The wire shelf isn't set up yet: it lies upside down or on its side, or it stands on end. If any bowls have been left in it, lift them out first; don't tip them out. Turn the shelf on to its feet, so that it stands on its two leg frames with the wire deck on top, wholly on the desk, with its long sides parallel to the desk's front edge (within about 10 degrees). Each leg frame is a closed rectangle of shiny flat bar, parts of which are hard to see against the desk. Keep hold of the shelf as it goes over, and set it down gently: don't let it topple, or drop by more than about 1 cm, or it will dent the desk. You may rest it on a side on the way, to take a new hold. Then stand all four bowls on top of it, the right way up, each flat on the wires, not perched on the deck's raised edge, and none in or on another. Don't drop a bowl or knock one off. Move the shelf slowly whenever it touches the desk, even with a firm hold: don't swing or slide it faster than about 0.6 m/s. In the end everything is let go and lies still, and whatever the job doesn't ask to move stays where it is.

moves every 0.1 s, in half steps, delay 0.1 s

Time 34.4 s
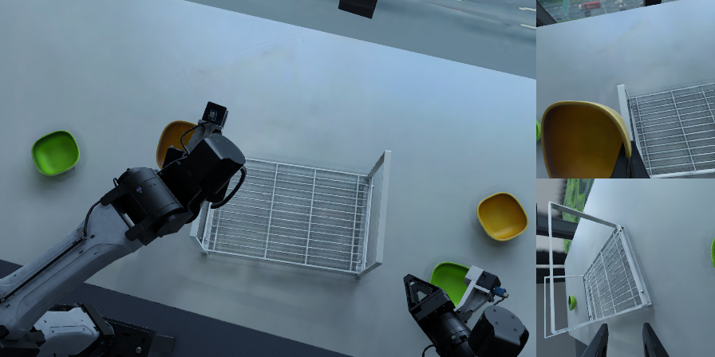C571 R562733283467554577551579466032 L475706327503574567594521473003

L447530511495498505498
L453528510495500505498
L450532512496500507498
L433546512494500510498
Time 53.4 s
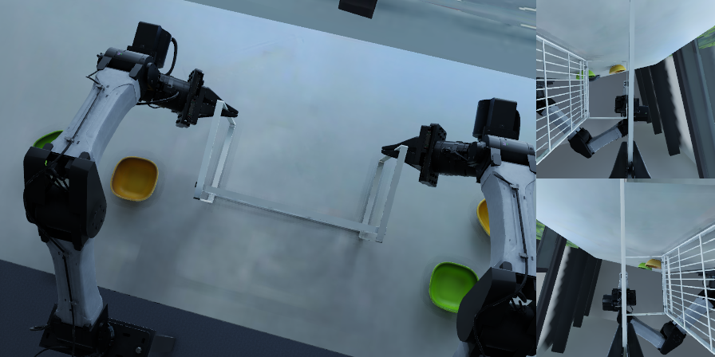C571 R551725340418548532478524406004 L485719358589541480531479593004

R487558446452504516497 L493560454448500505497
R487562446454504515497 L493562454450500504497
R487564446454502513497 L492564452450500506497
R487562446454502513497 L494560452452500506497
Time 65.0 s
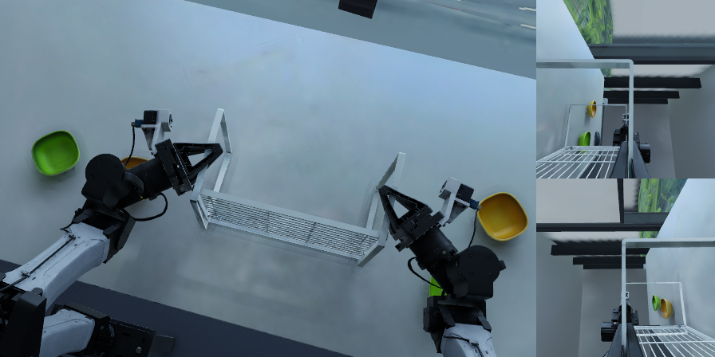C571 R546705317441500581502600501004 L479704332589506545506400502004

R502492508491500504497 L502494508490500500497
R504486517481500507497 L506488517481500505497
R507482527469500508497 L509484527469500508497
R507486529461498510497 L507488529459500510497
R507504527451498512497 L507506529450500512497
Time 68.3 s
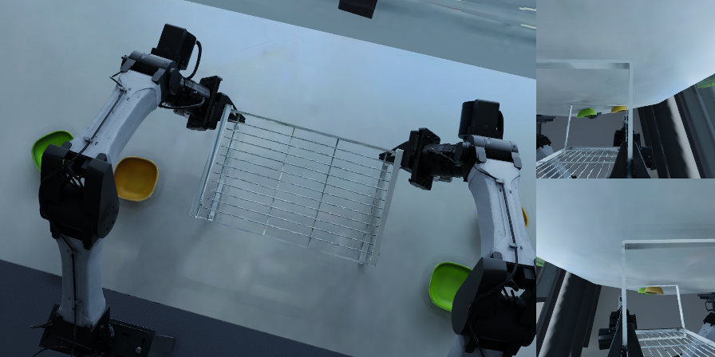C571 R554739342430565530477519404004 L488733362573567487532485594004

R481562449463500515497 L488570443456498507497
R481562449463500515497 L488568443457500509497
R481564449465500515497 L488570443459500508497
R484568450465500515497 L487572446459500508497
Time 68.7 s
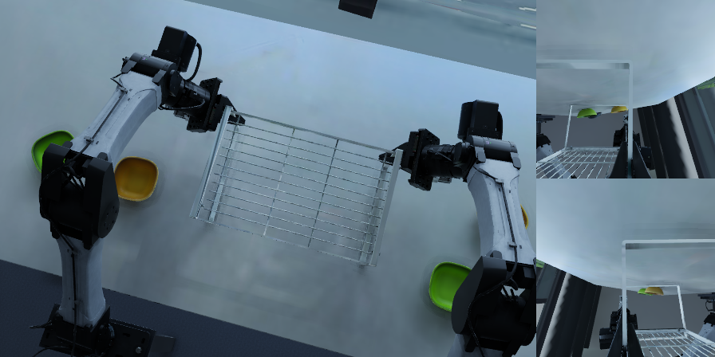C571 R554740341430565529477518404004 L488735361573567486531486594004

R483570449465500515497 L487574446461500508497
R483572449465498515497 L487576446461500508497
R483570449466498514497 L489572447463500507497
R482566451466498514497 L488566450465500507497
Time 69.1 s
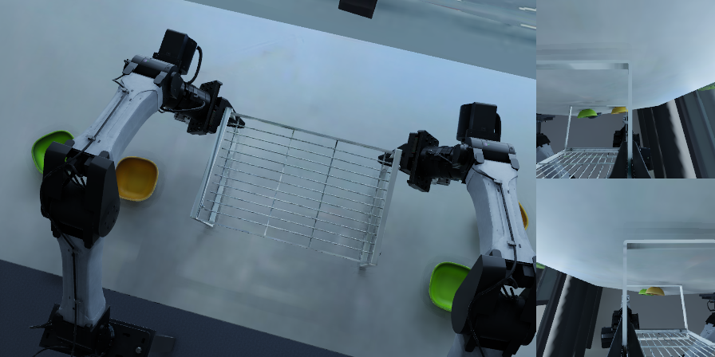C571 R554741341430565529476517404004 L488737361572567485531489594004

R484562450468496514497 L488562450465502507497
R484560450468496514497 L488558450465502507497
R484560450468496514497 L489558449467502506497
R484558450468496514497 L489556449467502506497
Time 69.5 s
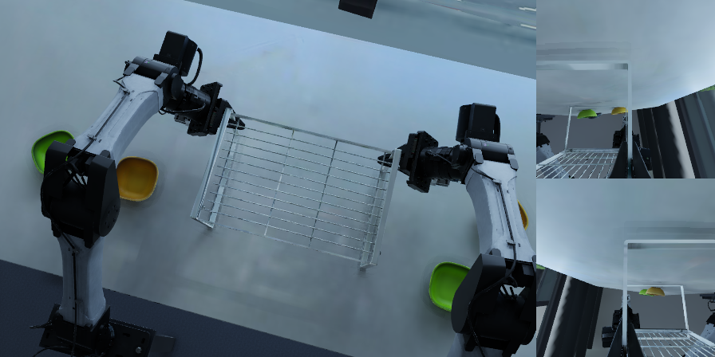C571 R554742341429565529475516404004 L488739360572567484530490595004

R484552452470496514497 L490548453468502506497
R487534462478496510497 L491532465478502503497
R490512476489496505497 L497510480490502500497
R493506481494496501497 L499502486
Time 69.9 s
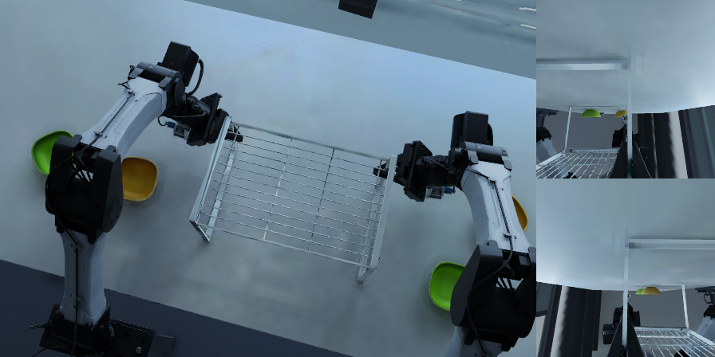C571 R552748337426564522475505403004 L486745357571567477530502595004

R496506483494498501497 L499502486
R496506484494498501497 L497502488
R496506484494498501497 L497504488
R499506486 L498504490
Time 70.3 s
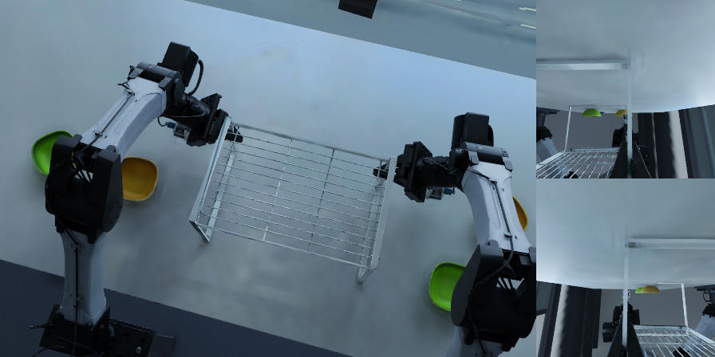C571 R552748337425563522475504403004 L486745356571566476530502595004

R499506488 L498504490
R500506490495500497497 L496504493
R500506492495500497497 L497502495
R500506492495500497497 L497504495
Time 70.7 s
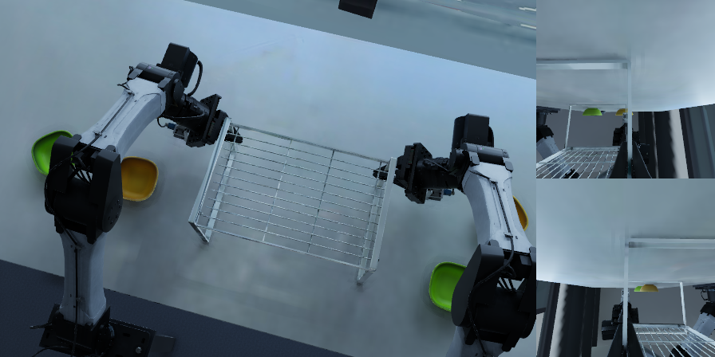C571 R552748336424562522476504403004 L486745356572565476531502595004

R500506494495500497497 L497504495
R500506494495500497497 L497502495
R500506494495500497497 L497502497
R501506496495500495497 L497502497
R501506496 L497504497
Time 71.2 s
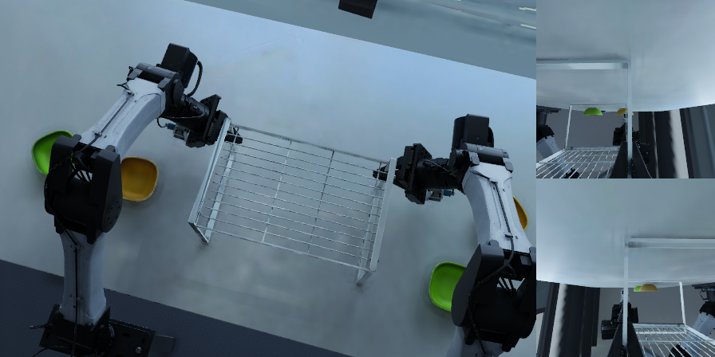C571 R552748336424561521476504403004 L486745356572565476531502595004

R500504498
R500504498
R500504500
R500504500
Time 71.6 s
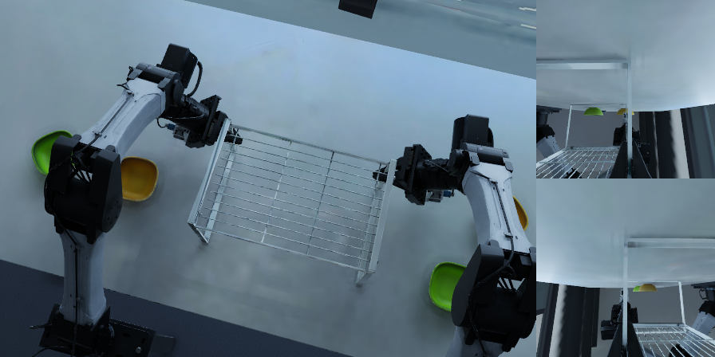C571 R552748335424562521476503403004 L486745355572565475531502595004

R500504502
R500504502
R500504502
R501504504
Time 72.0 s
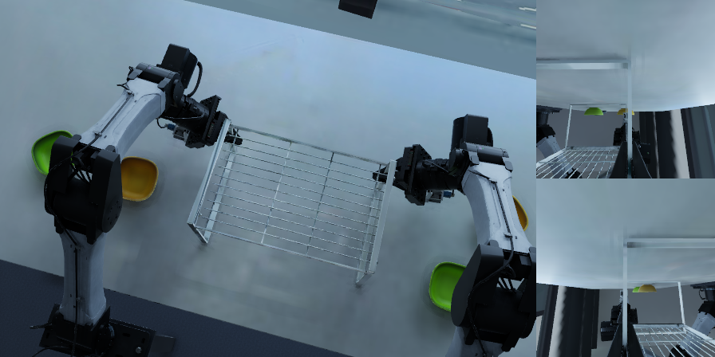C571 R552748335424562520476502403004 L486745355572565475531502595004

R501504504
R501504504500502500530 L500500500498500500530
R501504504502502500530 L500500500498500500530
R501498506503502503521 L503498503500500498520
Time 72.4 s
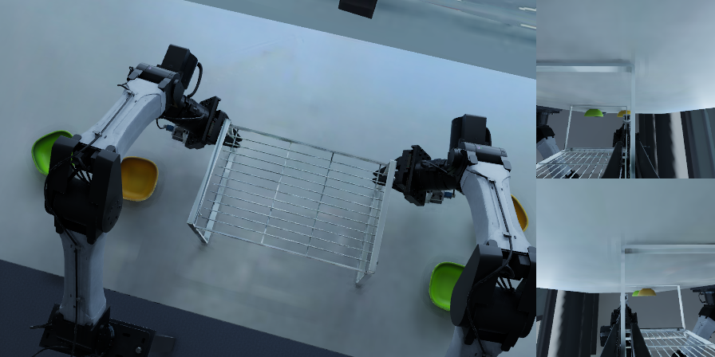C571 R552751334427566518477501403022 L485746354570567474530506595022

R505482513508504508500 L508494515507502494500
R504474517511504510500 L509492518510502491500
R502474516511502510500 L509492518510502491500
R525456508511502510500 L480492526511502493500
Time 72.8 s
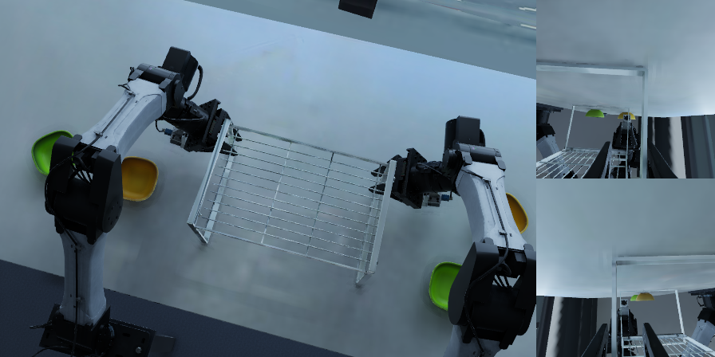C571 R551752333427567516477499403032 L485746353569567472530508595032

R547442499508502506500 L450492531509502494500
R543446498507500504500 L452492524507502494500
R545442489506498500500 L434492516506502499500
R542442479504494499500 L427492504506506500500
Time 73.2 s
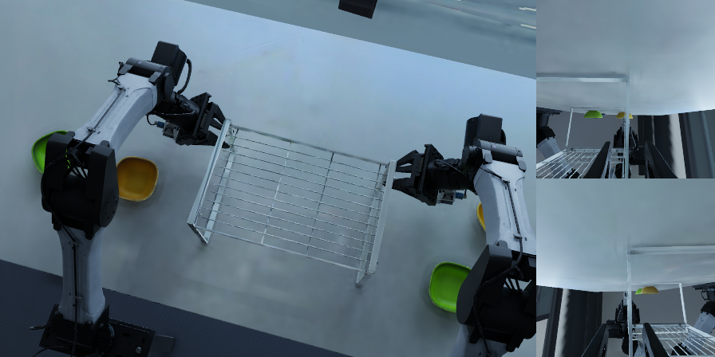C571 R558747334426564521473501404032 L479746357570567476530504595032

R538444478504492499500 L432492500509508502500
R547454472508490490500 L422490494515512509500
R553476464508488484500 L413490489522516513500
R554486460509486477500 L409486483527518516500
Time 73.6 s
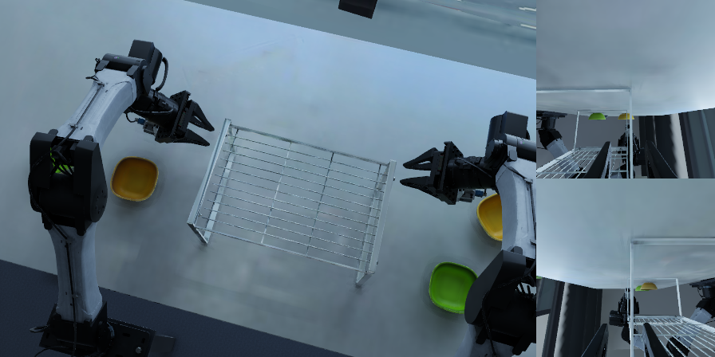C571 R565741333427565521475503403032 L469746358569569477532501595032

R556488461515484469500 L404480478529520518500
R556488461518482465500 L402470477533522519500
R552486462518482463500 L406466480533522519500
R555488464519482462500 L406468478534522520500
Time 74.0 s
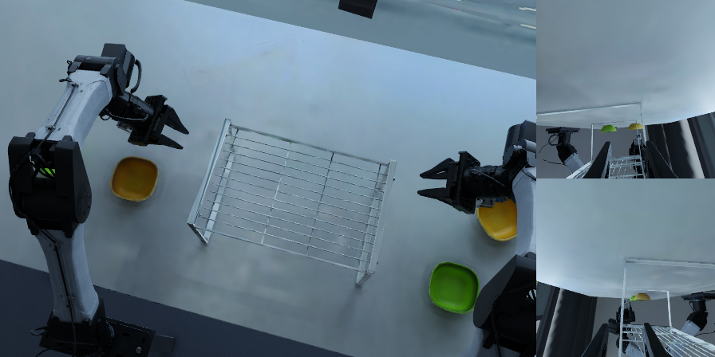C571 R574743328433571521480509403032 L455747357562576480538493592032

R557494465519482460500 L404472476534522520500
R558498467519482462500 L408474477532522521500
R563498470521482460500 L404474478534522520500
R563498472523480459500 L404474480534522522500
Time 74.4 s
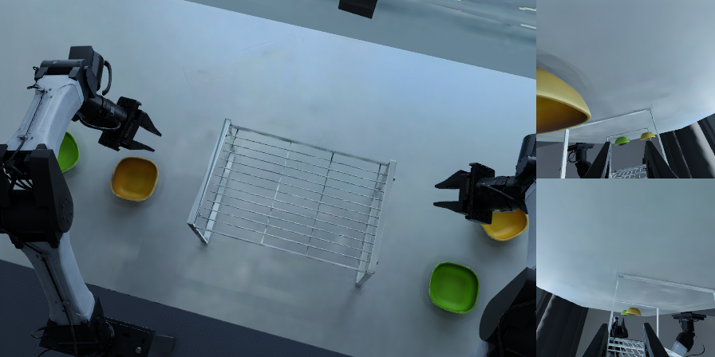C571 R582744323443579521487517402032 L442744354554583487546484587032

R562496474521480460500 L408476479532522521500
R564494476520480458500 L405474484534524522500
R566494475522482457500 L404476485536524522500
R564494476520482458500 L407478484534524522500
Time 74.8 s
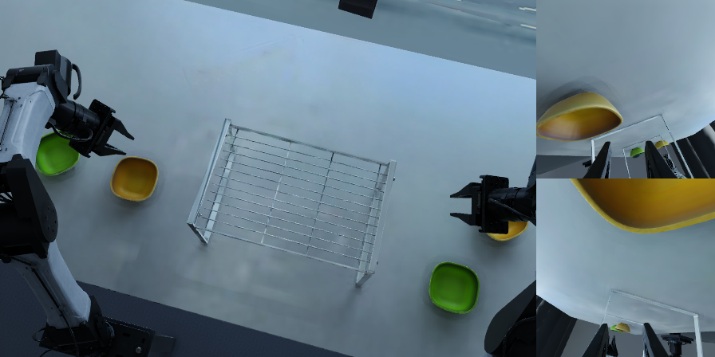C571 R590746319453585524497525403032 L429743351547588494554477581032

R566494475520482458500 L406480486537524524500
R569494481522480457500 L405480491539524523500
R567494479520482458500 L407484490537524524500
R567494479520482458500 L405490493537524524500
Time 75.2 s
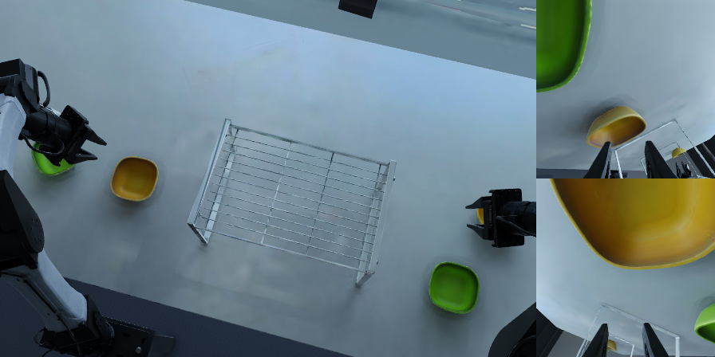C571 R598747314465590527507531405032 L415742348540592502562472573032

R569492481522482455500 L405496493539524525500
R568490483522480455500 L408498494537524526500
R570488485522480455500 L404498495540524527500
R571488487522480455500 L403496499540524527500
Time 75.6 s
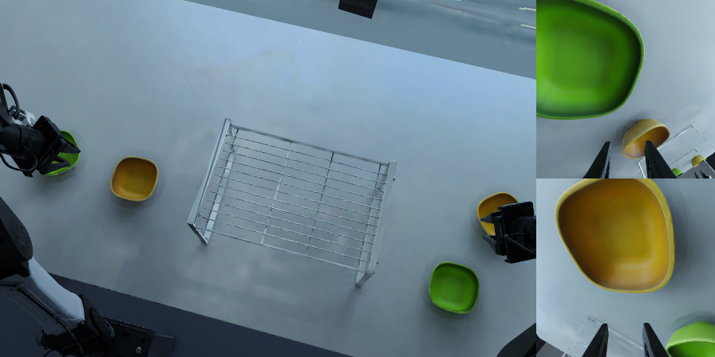C571 R606749309476592531517536408032 L402744345533594511569468565032

R567488488520482458500 L409496500540524527500
R554486493516486463500 L433490504532520523500
R549482498517486467500 L444488506528520522500
R543482500515488469500 L450484506526518520500
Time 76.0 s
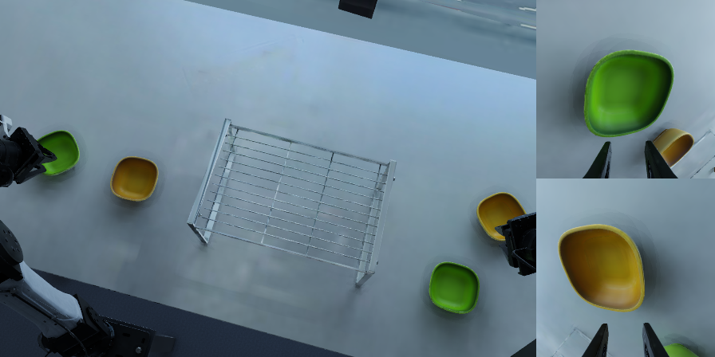C571 R613751306486592536527538412032 L390747343528594521575465556032

R542482496513488470500 L451486504525516518500
R538480497512490472500 L453488501523512517500
R535478500512490474500 L461486501520510516500
R531478501511492477500 L468484504520510514500
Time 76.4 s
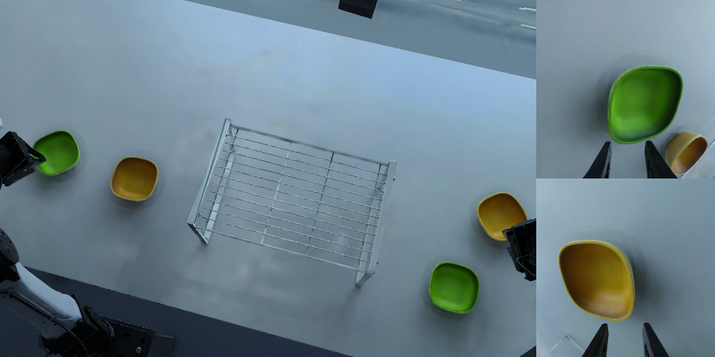C571 R617751304492592539533539414032 L384748342525593526579465550032

R529480501509492479500 L472482505518510514500
R529480501509494479500 L472482505517508512500
R529480499509494479500 L472482505517508512500
R526480498509494479500 L474484504517508510500
